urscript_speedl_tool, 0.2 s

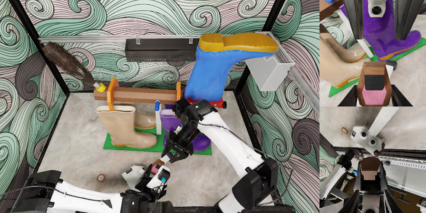R 23 648 293, -54 77 -33, 84 44 -33, 38. L -25 713 268, 22 27 94, 85 42 -32, 49. Camera 888, -1 77 64, 100 1 0

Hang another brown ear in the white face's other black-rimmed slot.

speedl(in_tool([0.001, -0.001, -0.001, 0.03, 0.01, 0.01]), a=5) # right
rq_move(153) # right
speedl(in_tool([0.001, 0.001, -0.001, -0.02, -0.02, -0.01]), a=5) # left
rq_move(134) # left
